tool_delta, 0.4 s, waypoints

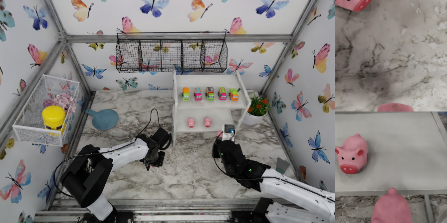R 235 689 412, 1 41 91, 100 1 -1, 24. L -59 827 371, 5 98 20, 97 0 -24, 25. Camera 872, 0 77 63, 100 -1 0

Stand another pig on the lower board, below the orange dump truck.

R517522491503504497495 L517507496502506491495
